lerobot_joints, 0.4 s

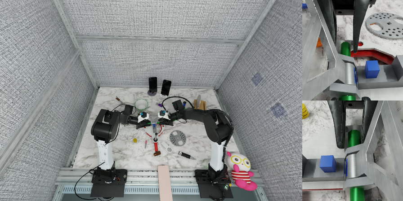R joints 25 119 71 -14 -50 -56, 348 -6 48, -5 82 -57, 100 6 0, 26. L joints -11 117 55 1 66 58, 337 78 46, 1 -93 -37, -100 -1 0, 23. Camera -100 82 882, 62 -2 -79, 0 -100 2
{"right_j1.pos": 24.6, "right_j2.pos": 119.4, "right_j3.pos": 70.7, "right_j4.pos": -14.0, "right_j5.pos": -50.3, "right_j6.pos": -55.9, "right_grip.pos": 26, "left_j1.pos": -11.5, "left_j2.pos": 116.9, "left_j3.pos": 54.5, "left_j4.pos": 1.2, "left_j5.pos": 65.6, "left_j6.pos": 58.4, "left_grip.pos": 24}

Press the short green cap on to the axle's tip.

{"right_j1.pos": 19.7, "right_j2.pos": 115.3, "right_j3.pos": 70.4, "right_j4.pos": -22.0, "right_j5.pos": -52.4, "right_j6.pos": -61.5, "right_grip.pos": 27, "left_j1.pos": -8.9, "left_j2.pos": 115.0, "left_j3.pos": 55.9, "left_j4.pos": -4.9, "left_j5.pos": 64.6, "left_j6.pos": 61.4, "left_grip.pos": 23}
